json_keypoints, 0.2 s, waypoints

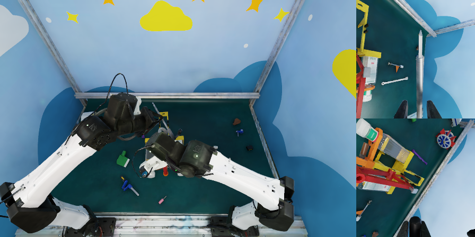R 222 -10 299, 65 31 -70, 48 54 69, 12. L 306 9 362, 58 -61 -54, 10 -61 79, 22. Camera -99 -61 871, 63 -1 -78, -1 -100 0
{"right": {"points": [144.4, -47.4, 382.2, 214.4, -18.8, 287.6, 230.0, -1.6, 309.8]}, "left": {"points": [236.8, 82.3, 427.5, 308.4, -3.4, 379.0, 304.1, 22.1, 345.8]}}

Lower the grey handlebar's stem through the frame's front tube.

{"right": {"points": [143.0, -50.2, 382.8, 216.1, -15.9, 293.5, 225.7, -5.0, 307.8]}, "left": {"points": [232.1, 88.6, 434.9, 304.5, 2.4, 388.4, 300.9, 27.5, 355.1]}}
